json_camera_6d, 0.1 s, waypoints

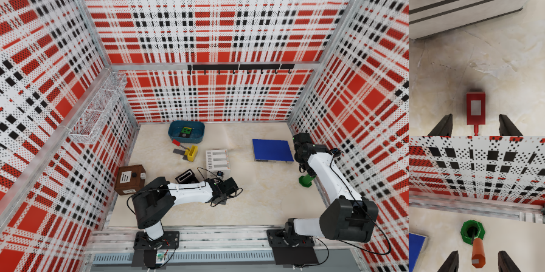R 530 150 785, 72 34 60, 18 76 -63, 38. L 63 307 861, 8 32 94, 98 16 -14, 44. Camera 896, 0 -65 -76
{"right": {"position": [0.530, 0.150, 0.785], "rotation": [0.668, -0.564, -0.486, 0.178, 0.755, -0.631], "gripper": 0.038}, "left": {"position": [0.063, 0.307, 0.861], "rotation": [0.197, -0.933, 0.302, 0.977, 0.163, -0.136], "gripper": 0.044}}

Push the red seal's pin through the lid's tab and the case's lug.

{"right": {"position": [0.530, 0.150, 0.786], "rotation": [0.670, -0.565, -0.481, 0.186, 0.755, -0.629], "gripper": 0.039}, "left": {"position": [0.061, 0.312, 0.856], "rotation": [0.199, -0.921, 0.336, 0.977, 0.159, -0.143], "gripper": 0.045}}
